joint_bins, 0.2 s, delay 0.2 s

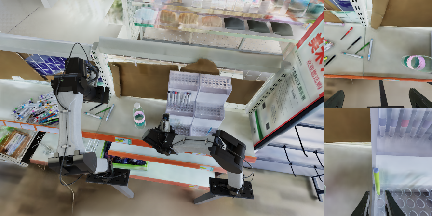R joints 71 113 70 -19 59 55, 271 41 95, 89 -4 -45, -3 -100 4, 23. L joints 13 77 99 -85 5 11, 272 356 302, 46 1 -89, 0 -100 -1, 92. Camera -157 44 926, 54 3 -84, 9 -100 2

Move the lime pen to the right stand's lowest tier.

126 128 128 131 127 125 62 128 128 128 128 128 128 255
